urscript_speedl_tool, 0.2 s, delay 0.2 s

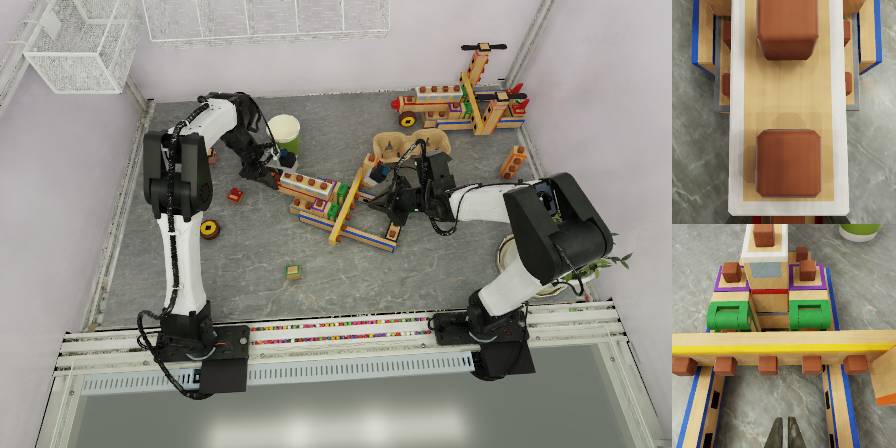R 76 778 467, -76 59 27, 36 4 93, 4. L -168 791 547, 47 86 -19, -36 -1 -93, 31. Camera 844, -2 88 47, 100 2 0

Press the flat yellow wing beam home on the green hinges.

speedl(in_tool([-0.001, -0.010, 0.025, 0.00, 0.01, 0.00]), a=5) # right
rq_move(255) # right
speedl(in_tool([0.000, 0.000, 0.000, 0.00, 0.00, 0.00]), a=5) # left
rq_move(255) # left
